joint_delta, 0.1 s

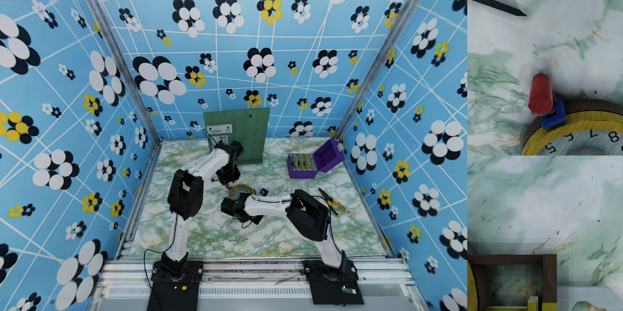R joints 63 122 83 -60 36 106, 250 -33 25, 46 -38 -80, -65 -76 0, 15. L joints -29 122 105 -71 -1 -52, 367 103 84, 2 0 -100, 38 -92 1, 39. Camera -129 66 893, 64 1 -77, 0 -100 -2

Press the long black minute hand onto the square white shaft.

R500499500495490509485 L534511494514506695501
